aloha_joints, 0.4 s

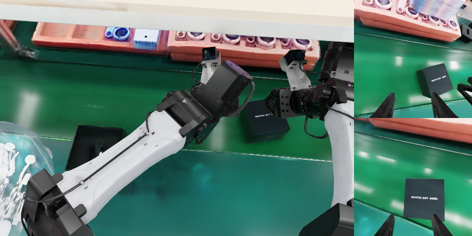R joints -12 108 96 -52 -22 -22, 460 -266 175, 49 28 -83, 29 -95 -14, 52. L joints -43 119 111 -38 -16 -42, 446 -117 209, 69 -25 -68, -3 -95 31, 51. Camera 85 -41 769, 45 4 -89, 9 -100 0
[-0.748, 2.073, 1.934, -0.661, -0.287, -0.737, 0.54, -0.208, 1.877, 1.677, -0.904, -0.377, -0.379, 0.55]

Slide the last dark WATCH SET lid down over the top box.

[-0.789, 2.302, 2.172, -0.764, -0.339, -0.809, 0.54, -0.334, 2.090, 1.855, -0.951, -0.529, -0.550, 0.55]
